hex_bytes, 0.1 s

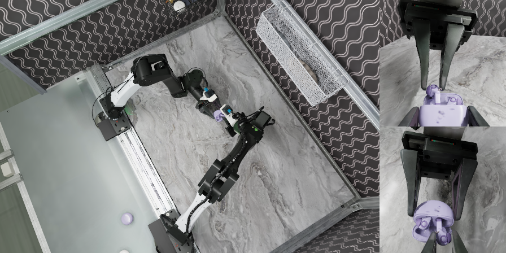R 156 1145 409, -51 58 64, 72 -12 68, 15. L 121 1160 432, 66 10 -75, -75 -3 -66, 49. Camera 1238, 0 95 30, 100 0 0

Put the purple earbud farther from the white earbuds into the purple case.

8047FA823800800800E13800800800800800800EF1
